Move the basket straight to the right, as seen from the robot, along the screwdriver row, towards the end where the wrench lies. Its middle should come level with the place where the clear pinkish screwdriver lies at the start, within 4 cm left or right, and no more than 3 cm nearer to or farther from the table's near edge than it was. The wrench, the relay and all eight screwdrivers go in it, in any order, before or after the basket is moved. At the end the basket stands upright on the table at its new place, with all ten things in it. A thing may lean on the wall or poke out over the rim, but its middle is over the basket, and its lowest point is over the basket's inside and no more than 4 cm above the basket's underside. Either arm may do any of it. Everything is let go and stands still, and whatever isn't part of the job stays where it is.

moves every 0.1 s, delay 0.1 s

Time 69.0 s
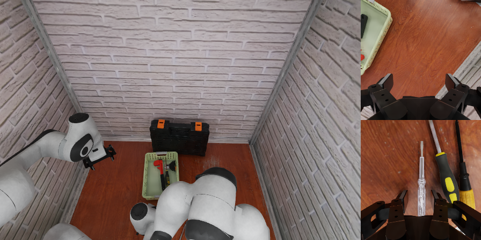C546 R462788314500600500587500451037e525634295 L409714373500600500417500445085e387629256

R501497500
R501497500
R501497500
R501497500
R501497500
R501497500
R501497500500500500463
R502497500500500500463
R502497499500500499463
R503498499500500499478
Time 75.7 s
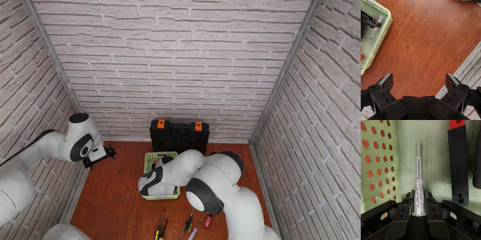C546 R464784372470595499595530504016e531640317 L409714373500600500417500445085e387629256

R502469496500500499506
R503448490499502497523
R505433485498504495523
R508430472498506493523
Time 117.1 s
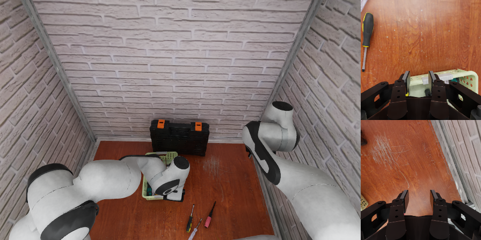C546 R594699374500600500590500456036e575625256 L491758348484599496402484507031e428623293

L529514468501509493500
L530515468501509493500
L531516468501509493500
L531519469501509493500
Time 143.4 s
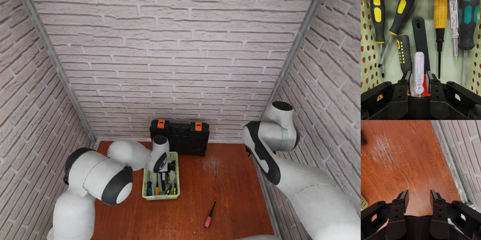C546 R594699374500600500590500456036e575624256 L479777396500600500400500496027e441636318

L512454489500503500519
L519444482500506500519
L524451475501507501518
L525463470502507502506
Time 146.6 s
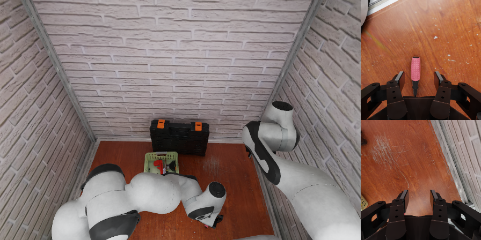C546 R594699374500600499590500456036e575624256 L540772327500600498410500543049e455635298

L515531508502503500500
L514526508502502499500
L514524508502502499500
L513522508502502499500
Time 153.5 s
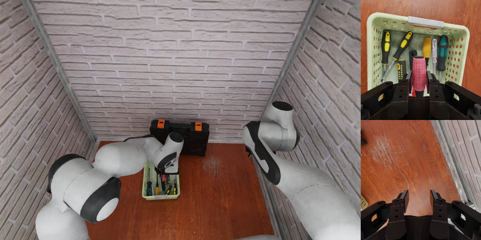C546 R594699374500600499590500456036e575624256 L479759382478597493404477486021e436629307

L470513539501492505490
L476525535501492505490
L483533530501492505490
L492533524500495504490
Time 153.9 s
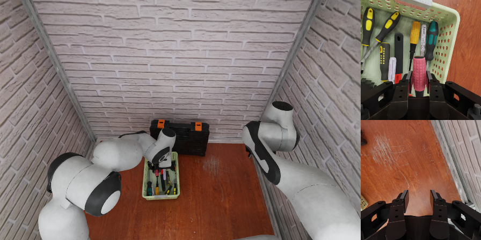C546 R594699374500600499590500456036e575624256 L468760389475596492406474477021e436630310

L500534519501497503490
L505532517501498502490
L507529515
L507526514
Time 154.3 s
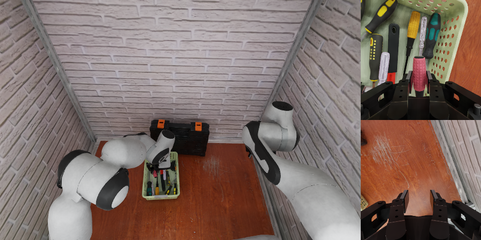C546 R594699374500600499590500456036e575624256 L466768391472596490408470473021e439634314

L507522513501499500490
L508520512
L508519512
L508519512
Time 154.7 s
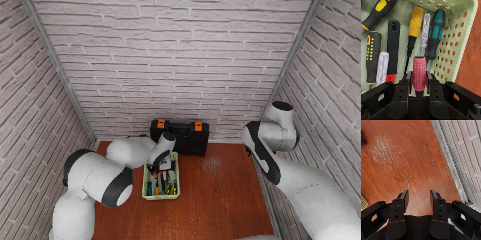C546 R594699374500600499590500456036e575624256 L465772392471595490409469472021e442636317

L508519512
L509519511
L509516511
L509514511
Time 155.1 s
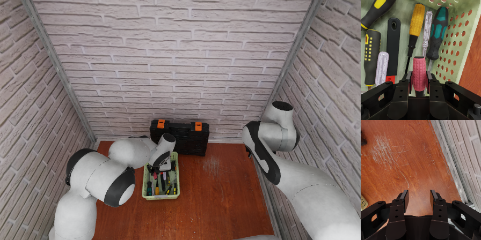C546 R594699374500600499590500456036e575624256 L465775392471595490409469472021e443637318

L509512511
L509510511
L509510510
L509510510
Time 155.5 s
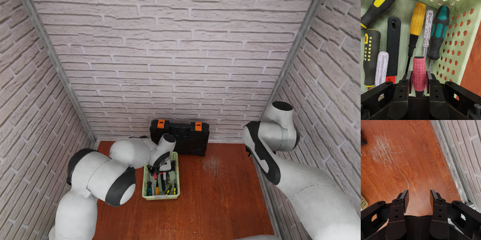C546 R594699374500600499590500456036e575624256 L465775392471595491409469472021e443638318

L508510509
L506509506
L504506503
L501502501
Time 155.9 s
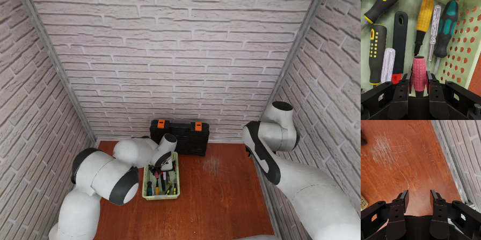C546 R594699374500600499590500456036e575624256 L467778395471595491409470471021e445640320

L500498500
L499496499
L499496498
L499496498
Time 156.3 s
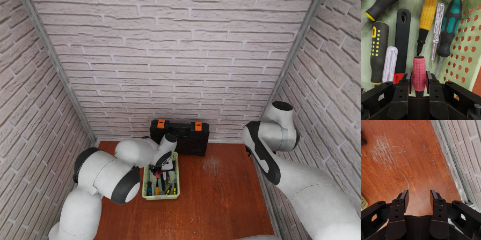C546 R594699374500600499590500456036e575624256 L468779395472595491409470471021e446641321

L499496497
L499496497
L499496497
L499496497
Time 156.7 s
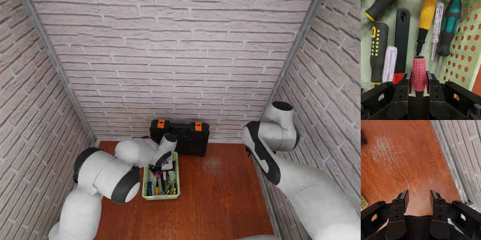C546 R594699374500600499590500456036e575624256 L468779396472595491409470471021e446640321

L499497497
L499498496
L498499496
L498500496
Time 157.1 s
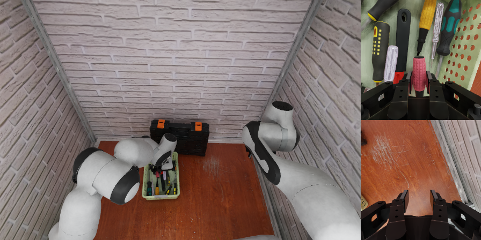C546 R594699374500600499590500456036e575624256 L468778396472596491409471471021e445640321

L498500496
L499500497
hold
hold
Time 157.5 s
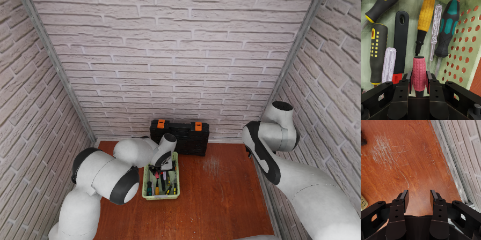C546 R594699374500600499590500456036e575624256 L467778395472596491409471471021e445640320

hold
hold
R491506502 L500500501500500501514
R481511504501498500500 L500500501500500501513
R469518506501496500500 L498486500501500500513
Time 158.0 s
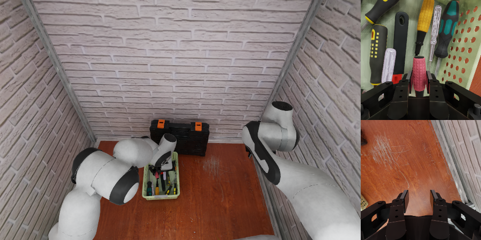C546 R593699374500600499590499457036e575624256 L467778394472596490409470471025e445639320

R461524508501496500500 L495471500501500500507
R460526508501496500500 L488460499502500497500
R464525507501496500500 L480453497503501494500
R468523507501497501500 L473452495504501492500
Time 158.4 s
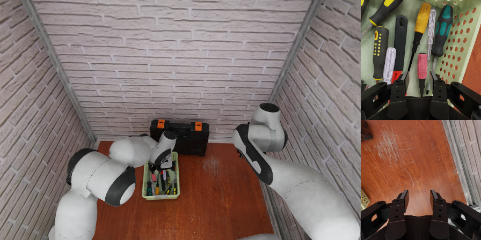C546 R584704376501600499592499461036e575624258 L467771395474596491408472471035e442636317

R471521506501497501500 L465456492504501491500
R472520506502498501500 L462460490504500491500
R471519506502497501500 L462463490504500490500
R478515504 L473476493504500492500
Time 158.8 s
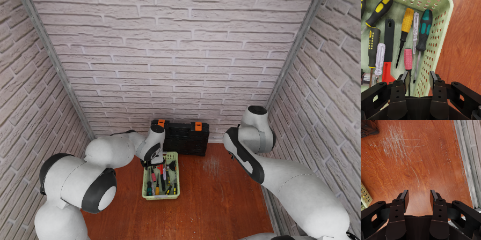C546 R575710378500600498594499466036e575623261 L459758393482598493406481470035e430628308

R477515504 L473478493504501492500
R476516504502498500500 L473478493505501491500
R473518505 L469476493505500490500
R466523506502497500500 L466474493505500490500
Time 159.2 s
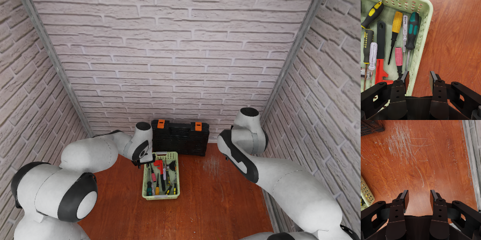C546 R569713379501600499595499468036e574623263 L450750391489599495405488471035e420624300

R461526507501496501500 L466472493505499489500
R458528508501495501500 L477480495504499492500
R457529509501495501500 L488488497503499494500
R457530509501495500500 L497496499502500497500
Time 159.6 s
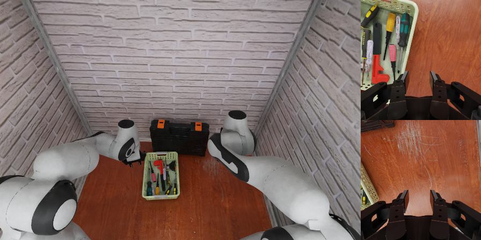C546 R558719382500600499596499474036e573622268 L441742389498600498405497470035e411622292

R458529509501495500500 L501502501
R458529509501496501500 L501504503
R458528509501496501500 L501503504
R458528509501496501500 L501503504
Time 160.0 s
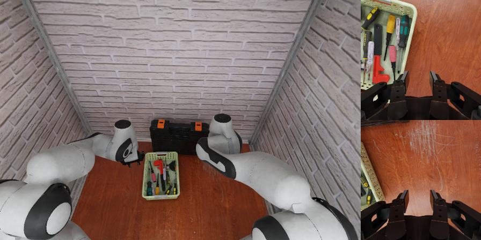C546 R546727384501600499598499480036e569621275 L440741388499600499405499470035e409622289

R458527510501495501500 L501502504
R458526511501495501500 L500502503
R458526512501495501500 L500502503
R457526513501495500500 L499502502
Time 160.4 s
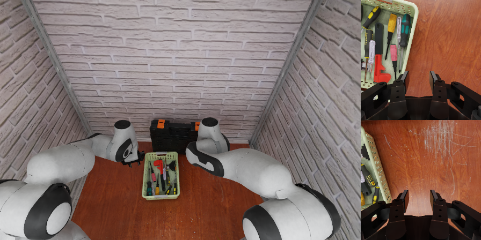C546 R534734386500600499599499486036e565621283 L441741389500600500405500470034e409622289

R457526513501496500500 L499502502
R457527513501496501500 L499502502
R457527513501496501500 L500502502
R459529512501495501500
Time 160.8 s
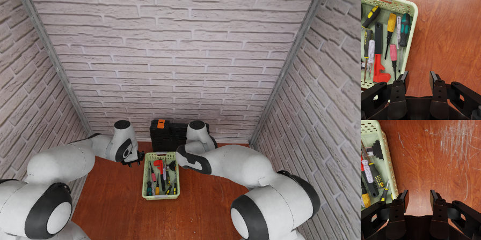C546 R521741389501600499600499492036e559622291 L440742389500600500405500470034e409622290

R460531512501495501500
R462534512501495501500
R463536511501496502500 L500498501
R468538510500496502500 L500498502
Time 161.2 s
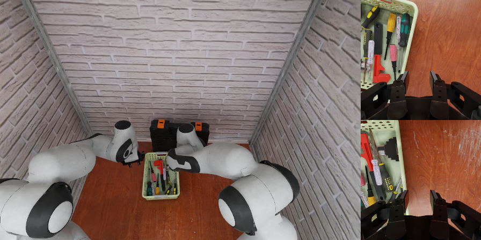C546 R510750391501600500600499499036e553625300 L440742389500600500404500470034e410622290

R474536509500496502500 L500498502
R480530508501497501500 L500498502
R485525508501497502500
R489521506
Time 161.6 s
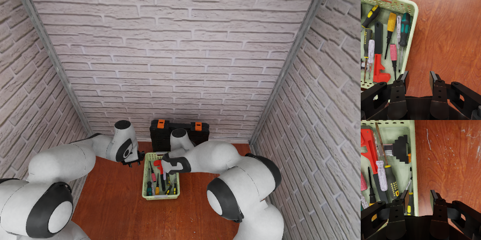C546 R503761392502600499600498502036e547629308 L440742389500600500405500470034e409622290

R491517505
R493514504
R493510503
R494509503
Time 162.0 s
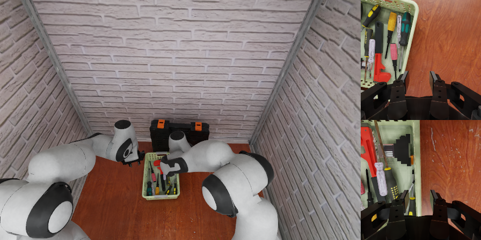C546 R502766393502600499600498503036e544631312 L440742390500600500405500470034e410622290

R494509503
R495510503
R495510503
R495508502
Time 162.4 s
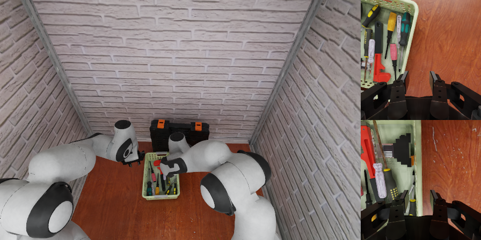C546 R502769393502600499600498503036e543632313 L440742390500600500405500470034e410622290

R495505502
R495502502
R495501502
R495500502
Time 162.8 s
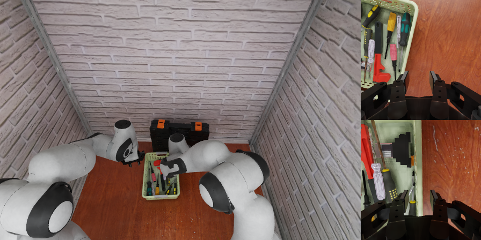C546 R501770393502600499600498503036e543633314 L440742389500600500405500470034e410622290

R497500502
hold
hold
R502501500
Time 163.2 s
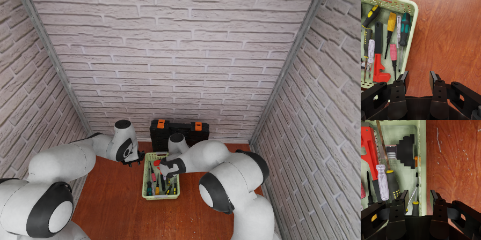C546 R500770394500600500600500503036e543633314 L440742389500600500405500470034e410622290

R502501500
hold
hold
hold
